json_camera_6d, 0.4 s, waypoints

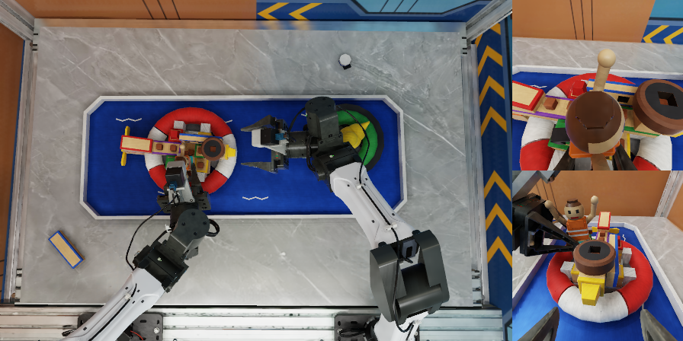R -20 -53 765, -97 2 26, 0 -100 9, 73. L -155 -2 763, -8 -86 51, 100 -8 1, 31. Camera 860, 1 -10 -100
{"right": {"position": [-0.020, -0.053, 0.765], "rotation": [-0.260, -0.082, -0.962, -0.002, -0.996, 0.085], "gripper": 0.073}, "left": {"position": [-0.155, -0.002, 0.763], "rotation": [-0.031, -0.508, -0.861, 0.997, -0.081, 0.011], "gripper": 0.031}}

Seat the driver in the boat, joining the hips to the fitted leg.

{"right": {"position": [-0.020, -0.053, 0.765], "rotation": [-0.261, -0.086, -0.961, -0.002, -0.996, 0.090], "gripper": 0.074}, "left": {"position": [-0.157, -0.002, 0.762], "rotation": [-0.029, -0.511, -0.859, 0.996, -0.083, 0.015], "gripper": 0.000}}
